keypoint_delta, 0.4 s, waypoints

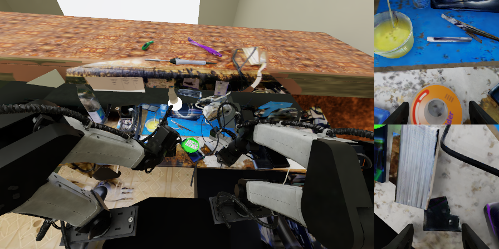R 186 539 296, -20 96 17, 70 2 72, 57. L -73 533 351, 4 69 72, 100 0 -5, 69. Camera 553, 4 75 66, 100 -5 0

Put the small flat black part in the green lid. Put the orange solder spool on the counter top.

R499498503524501530480499482 L499513501464503500532501496
